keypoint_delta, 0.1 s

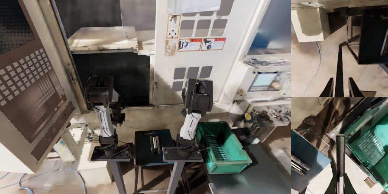R 307 694 632, 33 94 1, 76 -26 -60, 12. L -192 763 645, -1 100 4, 100 0 5, 26. Camera 890, 0 62 78, 100 0 0

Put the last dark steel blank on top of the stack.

R469523497507497495492503512 L500500500500501500500500500
